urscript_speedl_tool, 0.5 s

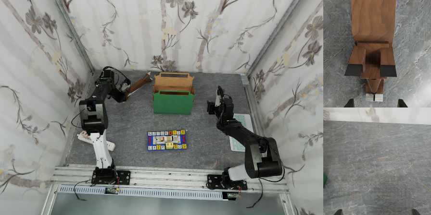R 312 853 533, -1 50 87, 100 -1 2, 66. L -255 925 609, 24 94 26, 73 1 -69, 44. Camera 974, 0 86 50, 100 0 0

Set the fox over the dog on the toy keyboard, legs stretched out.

speedl(in_tool([0.000, 0.000, 0.000, 0.00, 0.00, 0.00]), a=5) # right
rq_move(79) # right
speedl(in_tool([0.000, -0.001, 0.000, 0.00, -0.01, 0.00]), a=5) # left
rq_move(138) # left
